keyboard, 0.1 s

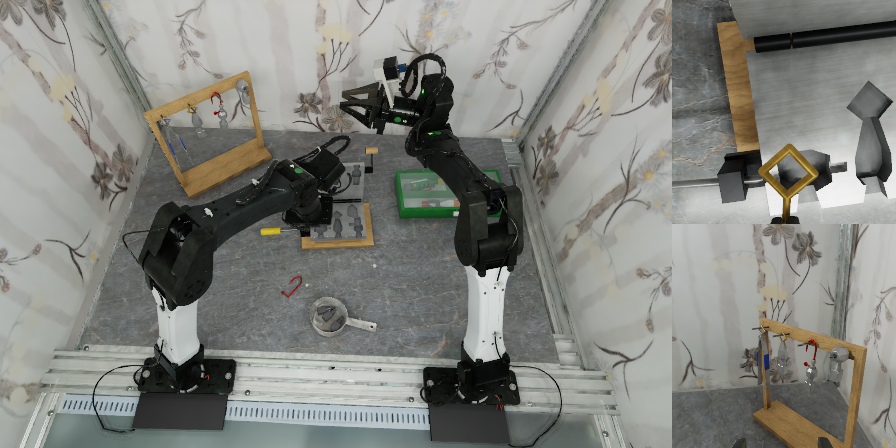R 32 561 656, -98 -9 16, 16 0 99, 31. L -43 788 497, 8 95 29, 100 -6 -7, 3. Camera 903, 1 85 53, 100 -1 0

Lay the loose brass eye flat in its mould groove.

R> x1 L> d10 w3 q1 x3
